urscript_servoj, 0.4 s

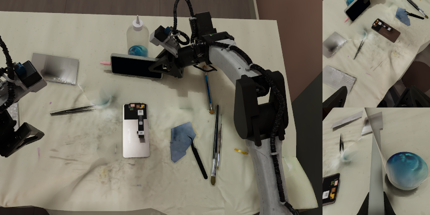R joints 15 151 122 -38 -58 -46, 504 -29 46, -1 87 -49, 96 -13 -25, 14. L joints -5 70 84 -83 23 43, 231 224 284, 30 -42 -86, -80 -60 2, 93. Camera -19 -2 863, 43 -6 -90, -1 -100 6
servoj([0.2604, 2.6276, 2.1250, -0.6568, -1.0135, -0.8023]) # right
rq_move(217) # right
servoj([-0.0886, 1.2272, 1.4661, -1.4404, 0.3975, 0.7565]) # left
rq_move(4) # left

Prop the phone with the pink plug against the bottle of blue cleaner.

servoj([0.2581, 2.6500, 2.1421, -0.6615, -1.0320, -0.8058]) # right
rq_move(255) # right
rq_move(0) # left
